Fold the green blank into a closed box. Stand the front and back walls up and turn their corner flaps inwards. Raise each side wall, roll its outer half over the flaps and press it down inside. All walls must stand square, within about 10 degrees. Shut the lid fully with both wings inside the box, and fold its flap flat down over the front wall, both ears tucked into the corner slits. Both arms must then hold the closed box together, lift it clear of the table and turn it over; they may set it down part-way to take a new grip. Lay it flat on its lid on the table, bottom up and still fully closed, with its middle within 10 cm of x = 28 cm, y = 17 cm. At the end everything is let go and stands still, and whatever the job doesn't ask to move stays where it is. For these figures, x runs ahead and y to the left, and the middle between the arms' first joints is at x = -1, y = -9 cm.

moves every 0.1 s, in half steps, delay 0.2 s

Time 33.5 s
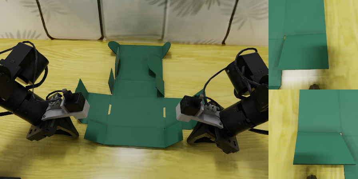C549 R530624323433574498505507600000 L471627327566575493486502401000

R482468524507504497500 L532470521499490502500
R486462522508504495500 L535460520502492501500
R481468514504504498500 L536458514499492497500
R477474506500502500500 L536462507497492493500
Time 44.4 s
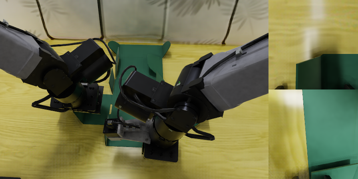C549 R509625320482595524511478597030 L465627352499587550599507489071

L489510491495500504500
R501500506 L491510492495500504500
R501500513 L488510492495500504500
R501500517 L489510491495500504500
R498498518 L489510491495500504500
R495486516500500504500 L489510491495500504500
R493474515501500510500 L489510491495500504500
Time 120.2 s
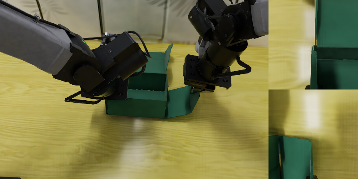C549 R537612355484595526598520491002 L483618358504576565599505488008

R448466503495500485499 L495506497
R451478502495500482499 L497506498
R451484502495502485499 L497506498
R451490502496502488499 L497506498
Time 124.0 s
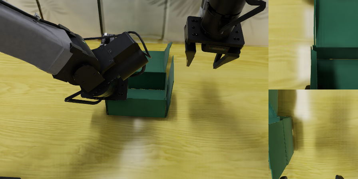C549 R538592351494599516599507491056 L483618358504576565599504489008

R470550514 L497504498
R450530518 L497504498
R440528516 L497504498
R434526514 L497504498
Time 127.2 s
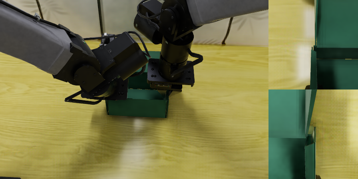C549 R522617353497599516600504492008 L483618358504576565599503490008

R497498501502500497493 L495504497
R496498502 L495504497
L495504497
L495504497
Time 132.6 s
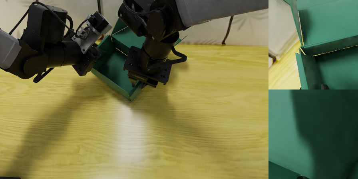C549 R505614358476594524593529479020 L478606382556547568558535427019

R629528459486466441490 L550492352563620546490
R629528459487466439490 L550492352563620546490
R629528462487466439490 L550492352563620546490
R629528462487466439490 L550492352563620546490
R629528462487466439490 L550492352563620546490
R629528462487466439490 L500500500500500500490
R630528460487466439490
R629528462486468441490 L502500497
R625526461487472442490 L502494497509508508490
R621526459487474442490 L501492498510510511490
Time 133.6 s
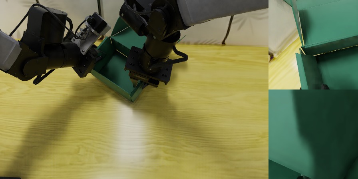C549 R506614358476594523594529482020 L478608382557548567562529427019

R620526461489474443490 L501492498511510512490
R620526461489474443490 L500490500513510513490
R620526461489474443490 L500490500513510513490
R619526460489474443490 L502494489507502512490
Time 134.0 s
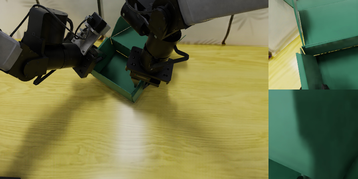C549 R506614358476594523594528482020 L478608382557548567562528427019

R619526460489474443490 L506498480502490511490
R618526461489476443490 L507500471498482511490
R616526463491476444490 L506502466494476510490
R614526464491478444490 L505504458489476510485
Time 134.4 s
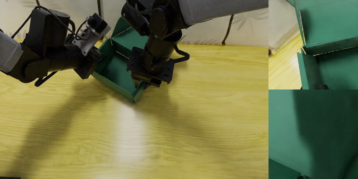C549 R507614357477595521595527483019 L478609381551549571569526433015

R608526465491478447490 L506508454486476510486
R599524468495480449490 L504508453484474511487
R589522472496480455490 L501508453482474510488
R583522475497482457490 L503508454482474510490
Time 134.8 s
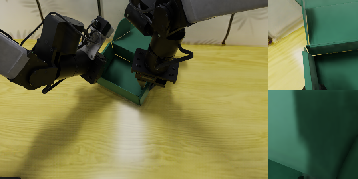C549 R510614356481596519596522484017 L479611376541552575579521442012

R576522478498482458490 L506508454480474509490
R572522480499484461490 L507508452480476509490
R567520481498484463490 L506510449477478509491
R561522480498484466487 L507510448478478508492
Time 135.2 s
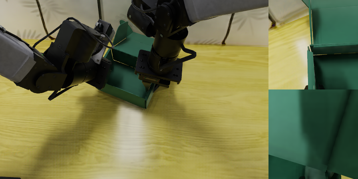C549 R513614356485597518597518485014 L479612372528557577588516456009

R553520480496484469488 L507512448477478506492
R548520481497486472489 L508514450477478506492
R542514482497486475490 L510514452478478505492
R536514485498486477490 L509512453478480505492
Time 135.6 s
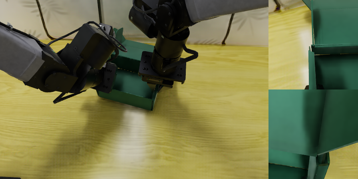C549 R516615355490598518598513486010 L480614366515564575595511471009

R529514485497486479491 L506512457481482504492
R520506487496486483492 L506510461482484505492
R514506490497486486492 L502508468486488507492
R507504493498488489493 L497510472488492507492
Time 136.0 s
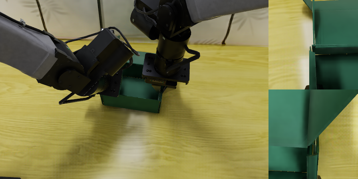C549 R519615354495598518599508487009 L482616362509569572598508480009

R500504496500492493493 L495508475490494508492
R497504498500494496493 L495510475492496509492
R497504498500496496493 L494510477491498511492
R496504500 L492508478492500509492
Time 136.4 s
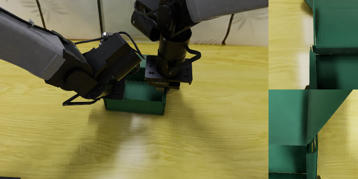C549 R520615354497599516599504490008 L483617360507571570599506484008

R494504498 L491508480494500510492
R496504500 L491508480494500510492
L491508480494502510492
L491508480492502509492
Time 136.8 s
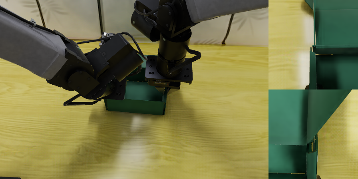C549 R521615354498599517600503491008 L483617360507571570599506485008

L491510480492502509492
L491508480494502510492
L491508480494502510492
L491508480494502510492
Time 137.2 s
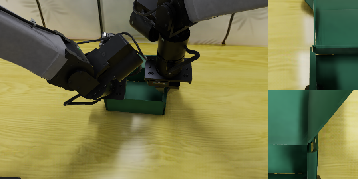C549 R521615354499599517600503491008 L483617360506571570599506485008

L491508480494502510492
L493508481494502510492
L493508481494502510492
L493508481492502512492
L493508481494502510522
L493508481494502510522
L495506482495502508516
R497502498 L505498489
R497502498 L506498490
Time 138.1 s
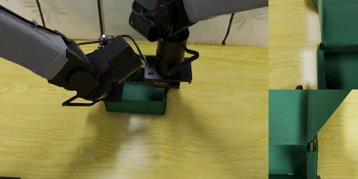C549 R521615354500599517600501493008 L481619359503573569599509487029

R497502498 L506498490498504503500
R497502498 L506496490
R495502497 L507496493
R495502497 L508496495
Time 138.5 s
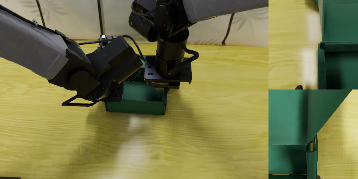C549 R521615354500598517600501493008 L480619359502573568599510487029

R495502497 L507496497
R497502498 L508496498
R497502498 L507496500
R497502498 L507496500
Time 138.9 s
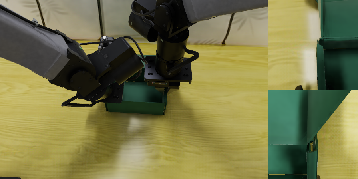C549 R521615354500598517600501493008 L480619358502574567599510486029

R495502497 L507496500
R495502497 L507496500
R497502498 L507494500
R497502498 L509494501
R497502498 L508494503
R497502498 L508494503
R497502498 L508494503
R497502498 L508494503
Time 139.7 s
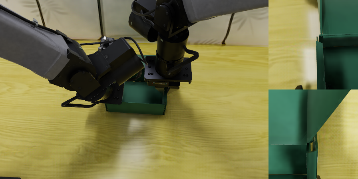C549 R521615354500598517600501492008 L480619357502574567598511486029

R495502497 L509492504
R497502498 L508492505
R497502498 L508492505
R497502498 L508492505
R495502497 L508492505
R497502498 L512466500
R497502498 L513442494
R497502498 L510428495505504496500
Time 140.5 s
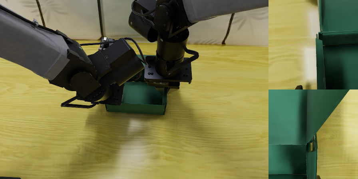C549 R521615354500598517600501492008 L480620357501575566598511485029

R495502497 L512414500510506492500
R497502498 L513404506513506487500
R497502498 L511398512516506486500
L508400539521516490500
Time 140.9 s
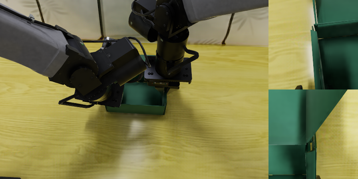C549 R520615354500598517600502492008 L480616353501577563597515480029

L507404564527526491500
L510408585531534492495
L507410600537536491495
L513420580535528487500
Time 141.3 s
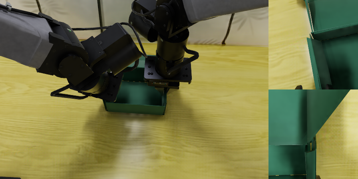C549 R520615354500599517600502492008 L479610357506577563593519468028

L522428573534530484490
L533428571535532479490
L533426574535530475495
L532422565533520474500
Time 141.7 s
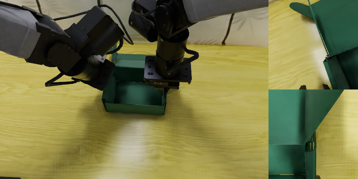C549 R520615354499598517600502492008 L476610365512575565584527453016

L538422560534520472492
L537422557533518471492
L530426557532514473500
L528426556532512473500
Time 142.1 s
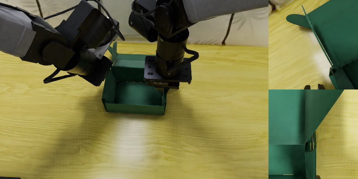C549 R520615354499598517600502492008 L476610369518573566580528446006

L529428554531512475500
L528430553531512475500
L526432555530512476500
L526434548528508475500
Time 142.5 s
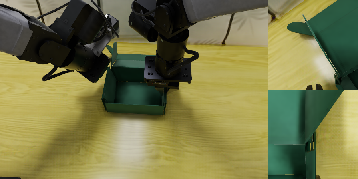C549 R520615354499598517600502492008 L476609372523571566576529443006

L527436543525506476500
L526438538525502476500
L524438537524500477500
L522440536522498476500
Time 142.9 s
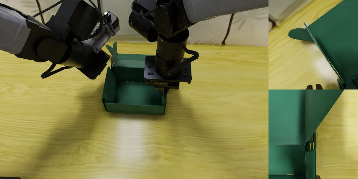C549 R520615354499598517600502492008 L477608374526570566574530440006

L522440536522498476500
L521442535522498476500
L521446530520498480500
L518452524518500483500
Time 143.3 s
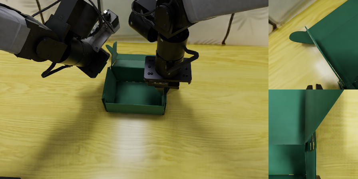C549 R520615354499598517600502492008 L478606376528567569575529441006

L515460517514500485500
L511466512512500489500
L507474507507500493500
L502486504
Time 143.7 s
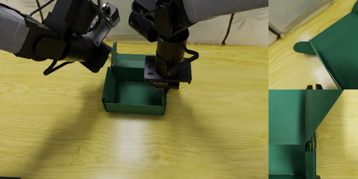C549 R520615354499598517600502492008 L479603378532562572577528442006

hold
hold
hold
L500516512505512503494
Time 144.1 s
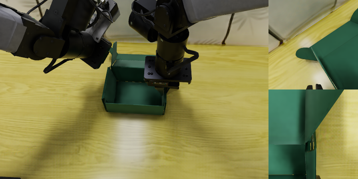C549 R520615354499598517600502492008 L480601379533560573577528443006

L498528525510524506494
L498542537515534510500
L504558538516540513500
L525554521516546513500
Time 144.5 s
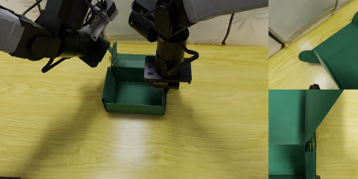C549 R520615354499598517600502492008 L478602383538556573572531439000

L542542505519548512500
L550522496518544509500
L545518496516540508500
L538520493513536509500
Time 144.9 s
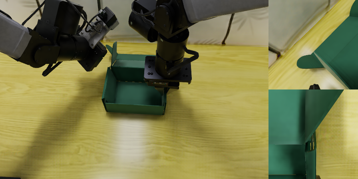C549 R520615354499598517600502492008 L482606386549552569558540429000

L535524494511534509500
L530526493511532509500
L530526493510532511500
L525522495511532509500
